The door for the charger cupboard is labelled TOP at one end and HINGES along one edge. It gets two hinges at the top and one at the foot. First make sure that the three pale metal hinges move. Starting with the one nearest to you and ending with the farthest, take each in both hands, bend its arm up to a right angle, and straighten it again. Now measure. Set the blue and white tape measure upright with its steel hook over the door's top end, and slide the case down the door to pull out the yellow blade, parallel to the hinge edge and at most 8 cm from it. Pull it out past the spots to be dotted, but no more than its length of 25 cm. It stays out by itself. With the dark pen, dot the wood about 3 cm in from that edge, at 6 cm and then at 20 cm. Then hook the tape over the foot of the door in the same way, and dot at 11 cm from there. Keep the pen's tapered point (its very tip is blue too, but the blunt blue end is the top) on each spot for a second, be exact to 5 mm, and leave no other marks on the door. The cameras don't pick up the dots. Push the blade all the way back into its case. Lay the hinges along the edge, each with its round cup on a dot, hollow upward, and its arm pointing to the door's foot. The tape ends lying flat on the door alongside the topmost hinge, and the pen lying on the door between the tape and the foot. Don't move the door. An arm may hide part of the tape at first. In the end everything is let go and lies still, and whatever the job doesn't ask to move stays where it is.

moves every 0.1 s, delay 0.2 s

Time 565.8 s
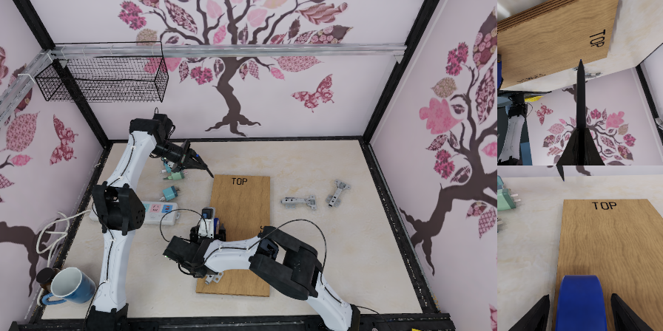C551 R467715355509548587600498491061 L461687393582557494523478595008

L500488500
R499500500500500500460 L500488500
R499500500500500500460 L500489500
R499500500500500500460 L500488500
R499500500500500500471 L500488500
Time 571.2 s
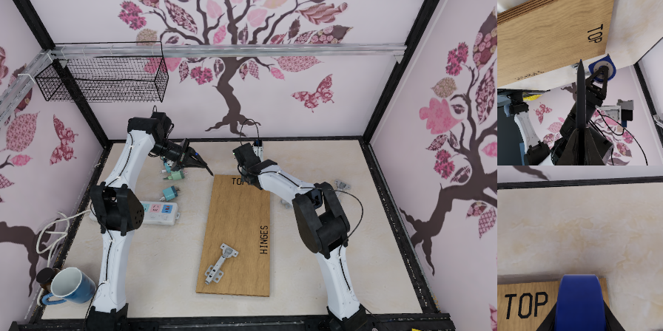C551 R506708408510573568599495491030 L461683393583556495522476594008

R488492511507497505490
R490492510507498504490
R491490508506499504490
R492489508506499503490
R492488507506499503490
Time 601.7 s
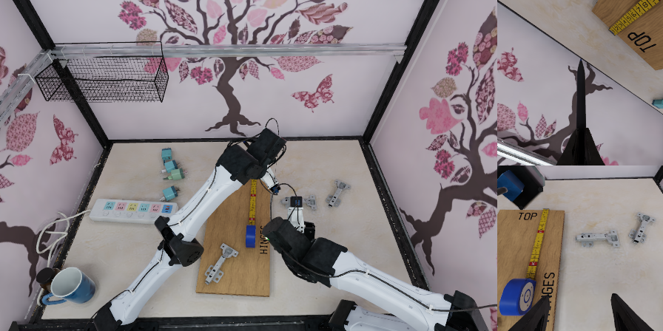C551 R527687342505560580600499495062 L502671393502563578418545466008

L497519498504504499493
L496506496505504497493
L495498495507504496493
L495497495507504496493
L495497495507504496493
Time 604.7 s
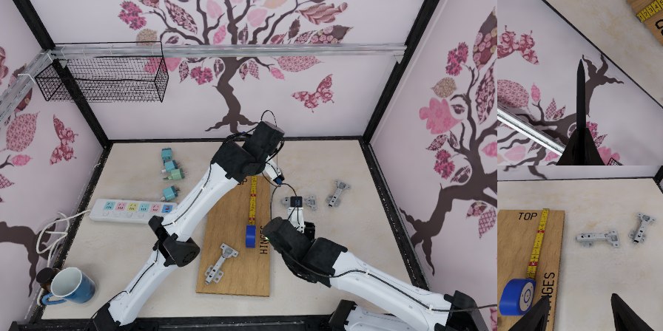C551 R527687342505560580600499495062 L504660395508554584423557471008

L503568503487500515493
L503568503487500515493
L502568503487500515493
L502568503487500515493
L502568503487500515493
L502568503487500515493
L502568503487500515493
L502564502488500514493
L501556501489500512493
L501549501491500511493
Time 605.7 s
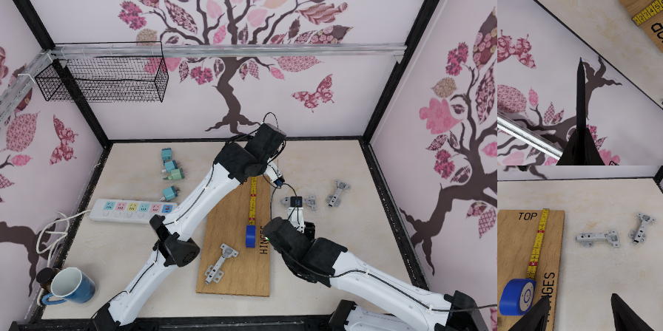C551 R527687342505560580600499495062 L504665395506557582421553469008

L500546501491500510493
L500546501491500510493
L500547501491500510493
L500546501491500510493
L500547501491500510493
L500547501491500510493
L500546501491500510493
L500546501491500510493
L500547501491500510493
L500543500492500510493
L500535500493500508493
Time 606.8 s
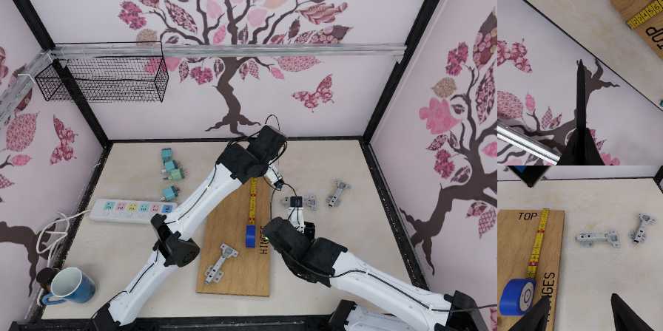C551 R527687342505560580600499495062 L505667395505558581420551468008

L499528500494500507493
L499526499495500506493
L499526499495500506493
L497526498496501505493
L495527496497502505493
L493527495498502504493
L490518492501503502493
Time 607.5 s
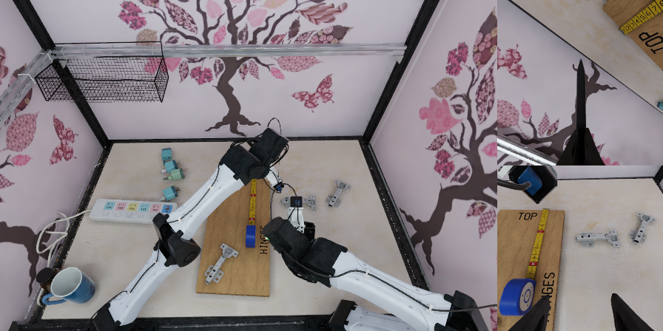C551 R527687342505560580600499495062 L505673395503561579418547467008

L493488495507503494493
L500469500511503489493
L500484501507502492493
L499507500501502498493
L499524500497502502493
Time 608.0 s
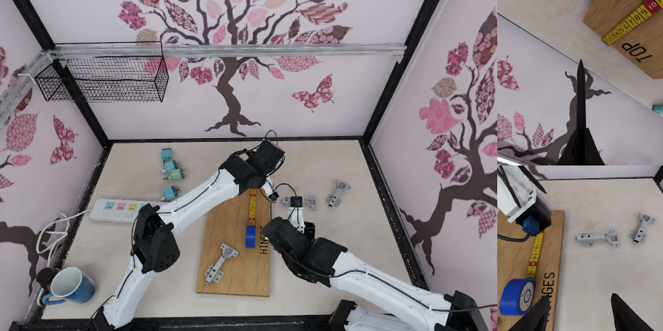C551 R527687342505560580600499495062 L502679393503560580417546469008

L499534499494501505493
L498540498493501506493
L498545498492501507493
L497545498492501507493
L497543497492501507493
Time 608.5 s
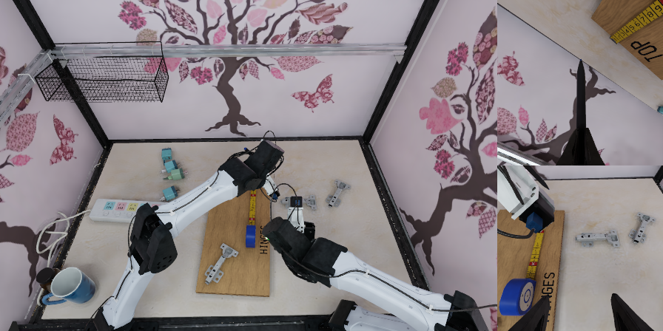C551 R527687342505560580600499495062 L503680394505559581417547470008

L496537496493501506493
L496533496493501506493
L495530496494501505493
L495530496494501505493
L495529496494501505493
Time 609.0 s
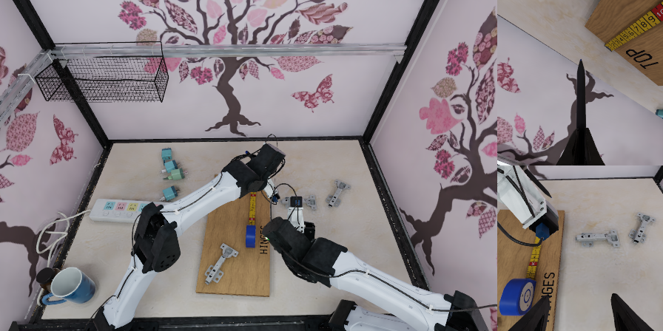C551 R527687342505560580600499495062 L504684394503560580416545469008

L495529496494501505493
L495529495494501505493
L495529495494501505493
L495530495494501505493
L494530495493501505493
L494529495493501505493
L494529495494501505493
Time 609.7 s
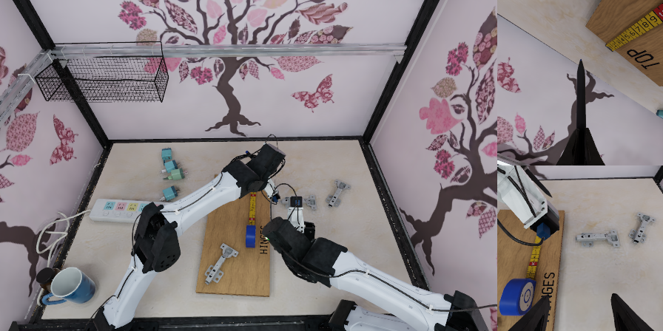C551 R527687342505560580600499495062 L504684395504560580416546470008

L495528495494501505493
L495529495494501505493
L494528495494501505493
L494528495494501505493
L494528495494501505493
L494527495494501505493
L494527495494501505493
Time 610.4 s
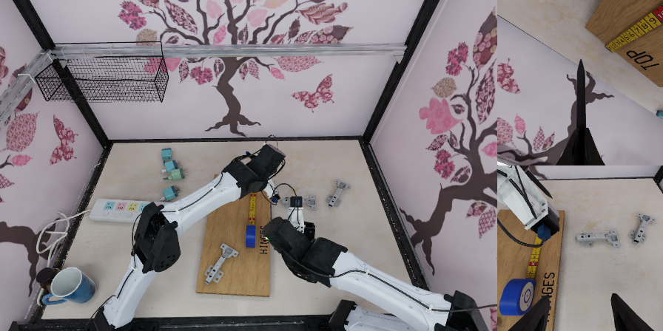C551 R527687342505560580600499495062 L504684395504560580416545470008

L495523495494501504493
L496519496495501504493
L496519496495501504493
L496519496495501504493
L497519496495500504493
L496519496495500504493
L496519496495500504493
L496517496496500503493
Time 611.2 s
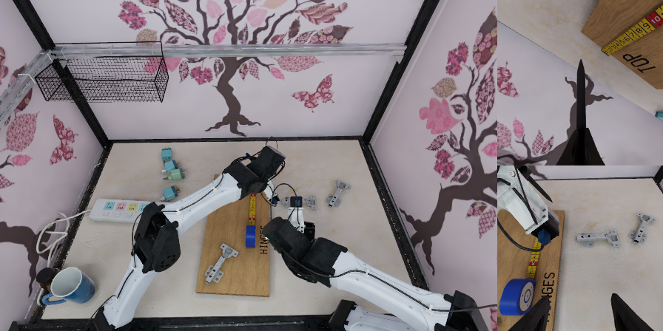C551 R527687342505560580600499495062 L504686394503561579415544470008

L496515496496500503493
L496516496496500503493
L496519497495500504493
L496525497493499505493
L496528498492499506493
L496526497493499506493
L495522495494499505493
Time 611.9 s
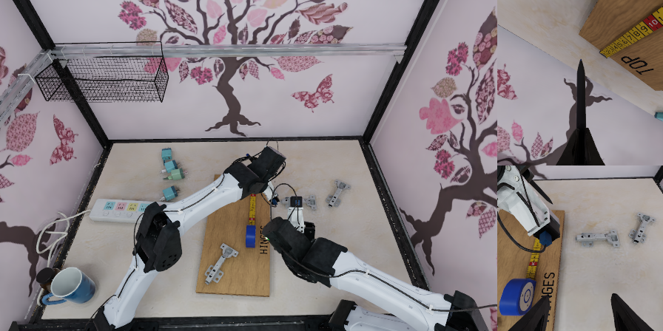C551 R527687342505560580600499495062 L504689395502562578415542469008

L494516495495499503493
L494513496496499502493
L494513496496499502493
L495513496496499502493
L495513496496499502493
L495513496496499502493
L495513496496499502493
L495513496496499502493
L495512496496499502493
L496511496497500502493
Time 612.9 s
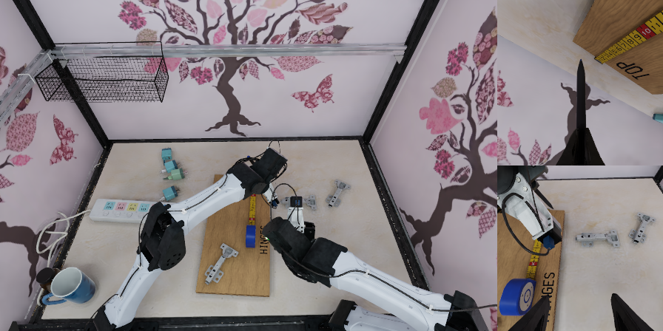C551 R527687342504560580600499495062 L504691394501564577414539468008

L497510497497500502493
L498509497498500502493
L499507498
L499507498
L498507499
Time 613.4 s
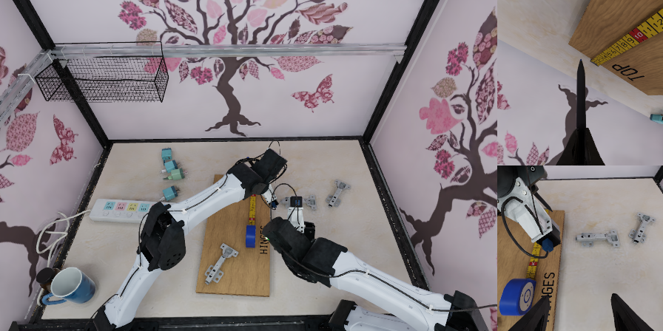C551 R527687342504560580600499495062 L503692394500565576414538467008

L498507499
L498507499
L498507499
L498507498
L499507498
L499505499
L500502500
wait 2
L500504500
L500505500
L499509500498500501493
L499512500498500502493
L499515500497500502493
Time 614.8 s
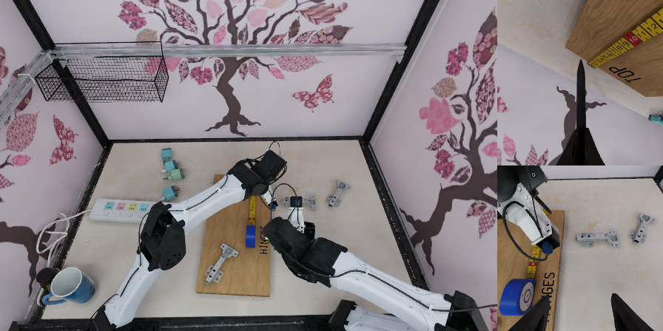C551 R527687342504560580600499495062 L503694393499566575413537466008

L499515500497500502493
L499512500
L499508500
L499504500
L499503501
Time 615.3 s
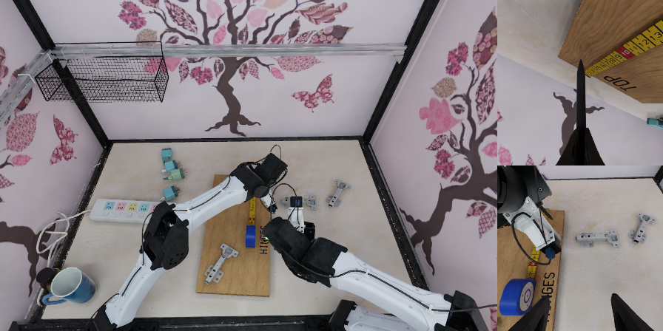C551 R527687342504560580600499495062 L503699393497568573412534465008

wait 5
L499501502
L499501502
L498500502500500501493
L498500502
L498499502
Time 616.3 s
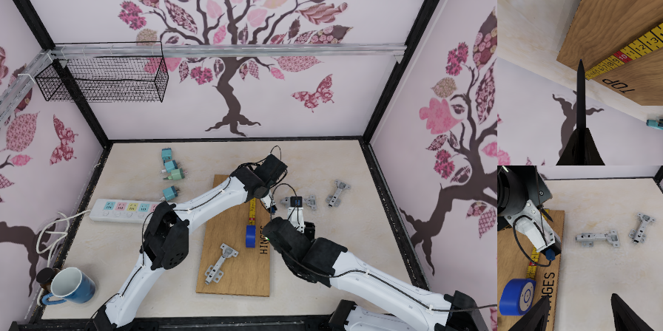C551 R527687342504560580600499495062 L503700393497569573412533465008

L498499502
L498498502
L498499502
L498498502
L498498502
L498498502
L498498502
L498498502
L498498502
L499498502
L499498501
L500497501
L500496500
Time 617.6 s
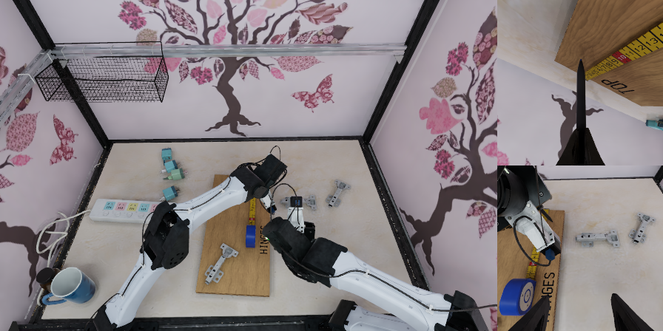C551 R527687342504560580600499495062 L502701393497569572412533465008

L500496500
L500496500
L500496500
L500496500
L500496500
L500496500
L500496500
L500496500
L500496500
L500496501
L501496501
L501496501
L500498500
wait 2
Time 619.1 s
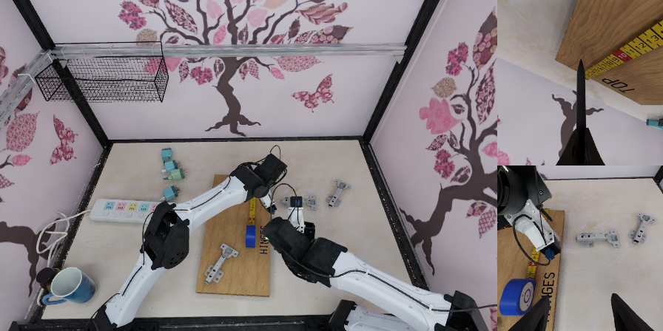C551 R527687342504560580600499495062 L503700393497569572412533465008

hold
L499503500
L500506500
L499509500499500501493
L499511500
L499512500
L499513500
L499512500
L500511500
L500510500
L500509500
L500509500
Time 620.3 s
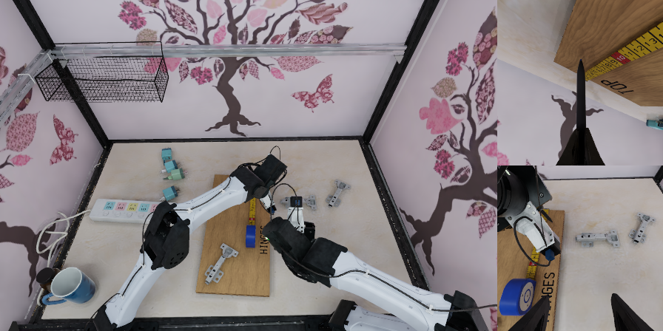C551 R527687342504560580600499495062 L502701393497569572412532465008

L500509500
L500509500
L500509500
L500509500
L500509500
L500509500
L500509500
L500507500
L500506500
L500506500
L500506500
L500505500
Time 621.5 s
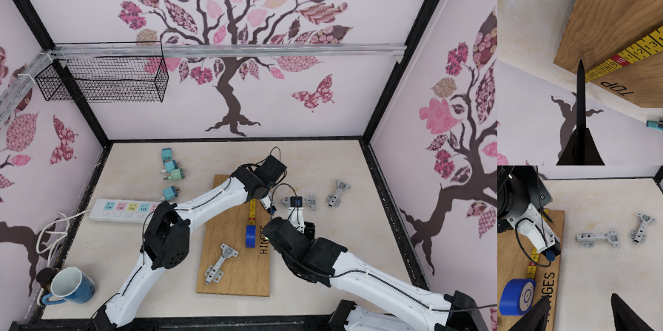C551 R527687342504560580600499495062 L502702393497569572412532465008

L500504500
L500504500
L500504500
L500504500
L500504500
L500504500
L500503500
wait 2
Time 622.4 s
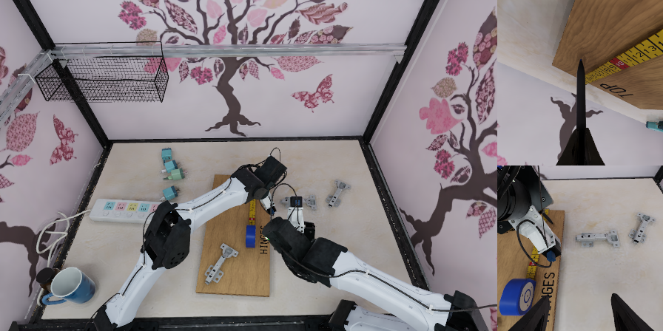C551 R527687342504560580600499495062 L502703393497569572412532465008

L500502500499500501493
L500503500
L500504500
L500504500
L500504500
L500504500
L500504500
L500504500
L500504500
L499504499
L499504498
L499504498
L499504498
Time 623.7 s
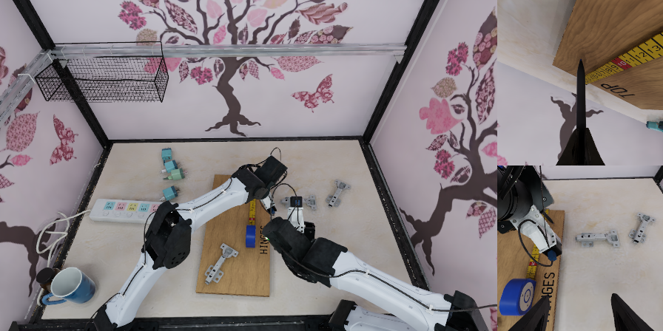C551 R527687342505560580600499495062 L503703394496569572412532465008

L499504498
L499504498
L499504498
L499504498
L499504498
L499504498
L499504498
L499504498
L499504498
L499504498
L499504498
L499503498
L499504499
L499503498
L499503499
L499503499
L499503498
L499503498
L499503499
L499504499
L499503498
L499503499
L499503499
L499503499
L499504498
L499503499
R502500501 L499478498502500497493
R504500502498500499500 L498452497505500494493
R515499507491501495500 L497440496507500492493
R525499511484501492500 L496428495509500490493
R541496511474501491500 L498422497511500488493
R550497507466498491500 L499421499512500487493
R557496494460495497500 L500431500511500489493
R556496482456492504500 L500443501509499491493
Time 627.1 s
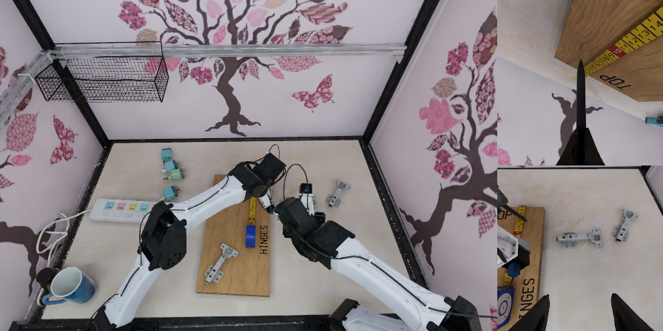C551 R542684349517572567598491485062 L502695392498568573412534466008

R544496471460490511500 L501449499508499493493
R530495467466489516500 L502447498508500493493
R510500468475488515500 L507447486506500495493
R497501474482489512500 L511449474503501497493
R489503481488491508500 L513449455500501502493
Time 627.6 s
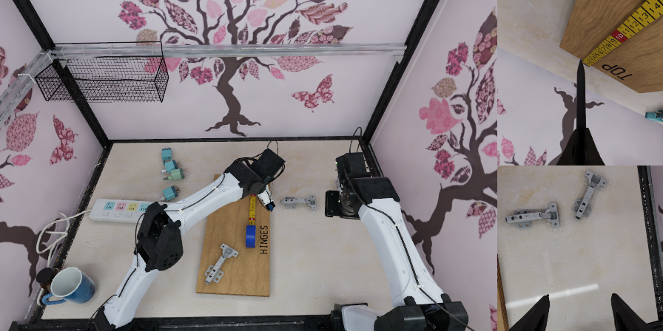C551 R566679347511594534599494485062 L500692391498569572412533466008

R490502488492493506500 L513455439497502506493
R492501492495496504500 L505467434496501511493
R494500495497497503500 L495478437494500515493
R495500496497498503500 L487486455496498513493
R495500496497498503500 L485488470499497510493
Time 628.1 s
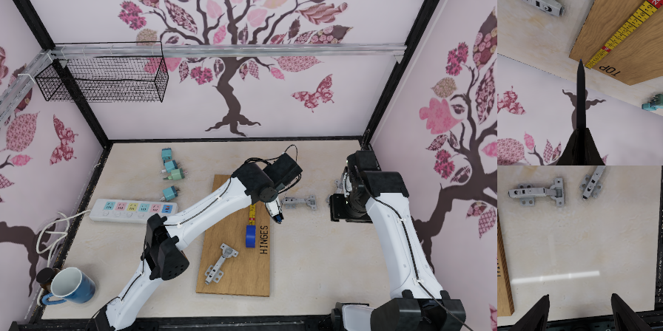C551 R564679343504596527600498492062 L507681372498573568408525470008

R495500496497498503500 L484493485501496507493
R496500497498499503500 L490496495504496503493
R496499497498499502500 L495499499505497500493
R496499497498499502500 L499497502506498498493
R496499497498499502500 L504481504509498493493
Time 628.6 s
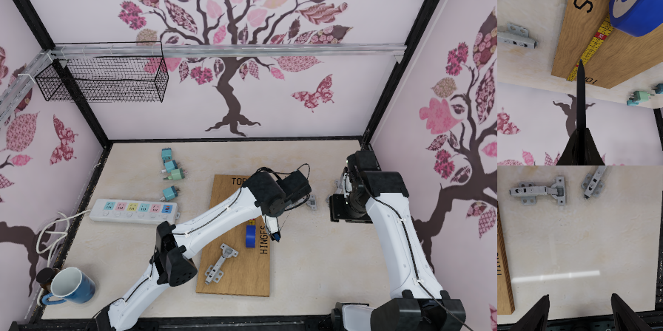C551 R564679343504596526600498493062 L503690362483578560405503468008

R496499497498499502500 L507469505510498490493
R496499497498499502500 L505464505510498490493
R496500497498499502500 L503464503510499491493
R497501498 L502464503509499492493
R498501499 L502463502509499492493
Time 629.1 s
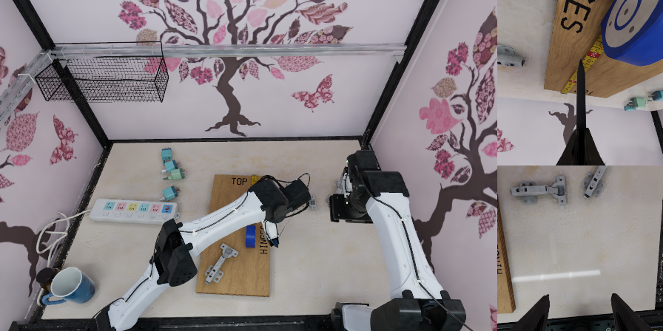C551 R564679342503597526600499493062 L504695362482578559405502468008

L502459503510499491493
L502459503510499491493
L502459503509499492493
L502458502509499492493
L502458502509499492493
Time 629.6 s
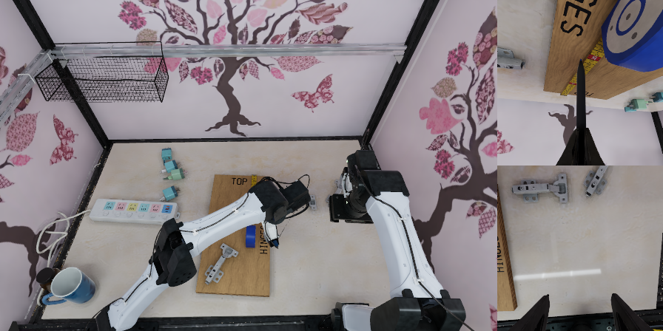C551 R563679342502597525600500493062 L504696362481578559405502468008

L501460502509499492493
L501460502509499492493
L501460502509499492493
L501460502509499492493
L501460502509499492493
L501463502508499493493
L501471501506499494493
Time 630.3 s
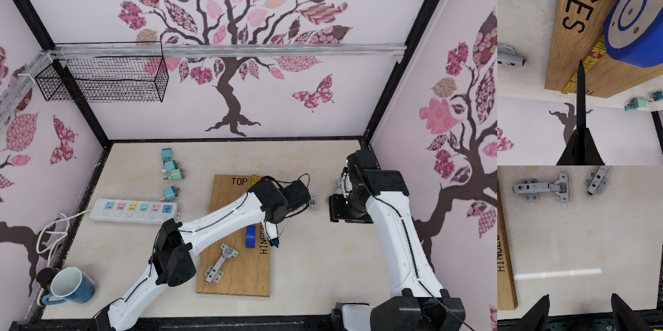C551 R563679342502597525600500494062 L504693363483577561405505468008

L502484500504499496493
L503492500502500498493
L503494500
L503494500
L503494500
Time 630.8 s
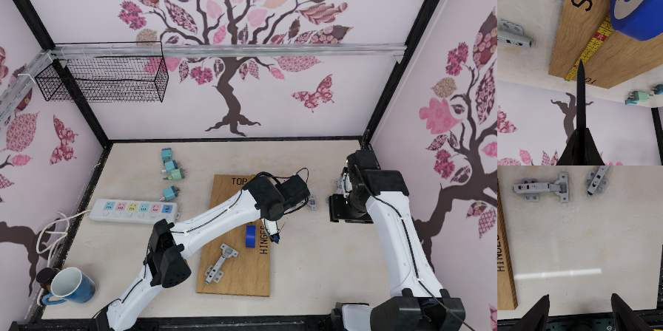C551 R563679342502597524600500494062 L504687363485575564406509467008

L503494500
L503494500
L503494500
L503494500
L503494500
L503494500
L503495500
L503496500
L503500499502500498493
L503504498502500498493
L503507498502500497493
L504506499502500496493
L505505499503500495493
L505504500503500495493
L505505499503500495493
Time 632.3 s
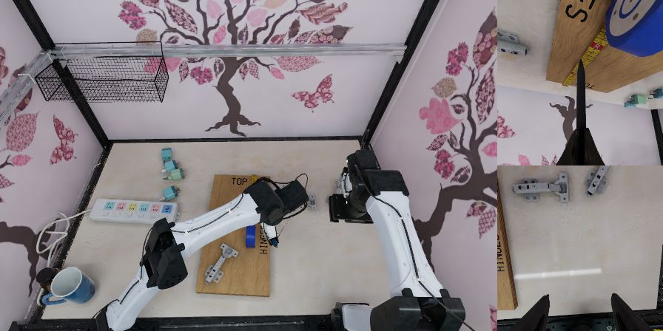C551 R563679342502597524600500494062 L503692362485575564406508468008

L506505499503500495493
L506505499503500495493
L506504500503500496493
L505501500503500496493
L505499501503500496493
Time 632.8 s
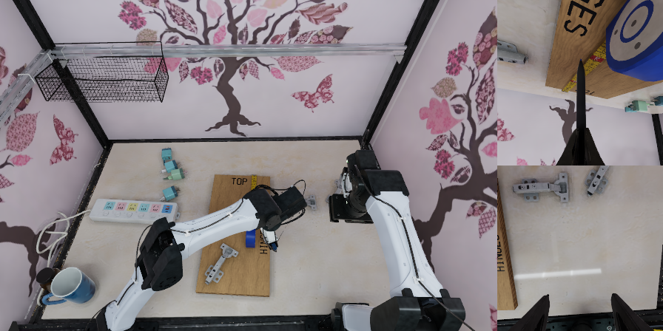C551 R563679342502597524600500494062 L503697361486575565406510468008

L504496500502500496493
L504494500502500497493
L503493500502500497493
L503494500
L502494500
